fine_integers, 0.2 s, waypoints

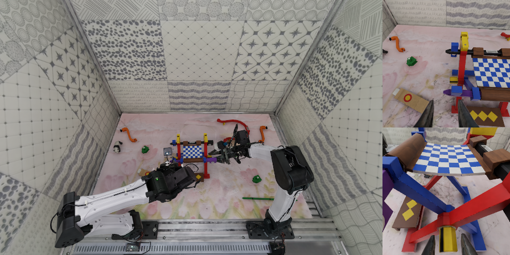R 323 -57 99, -4 94 -34, 100 6 5, 32. L 227 148 211, 85 10 -51, 10 -99 -2, 31. Camera -118 57 881, 64 -1 -77, 0 -100 0
32342,-5732,9858,-13963,-15302,-10292,3220,22660,14780,21094,-26753,-1246,-15124,3064

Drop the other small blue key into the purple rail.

32313,-6333,10085,-13970,-15283,-10247,3378,25173,17256,20150,-27020,-1156,-13246,3626
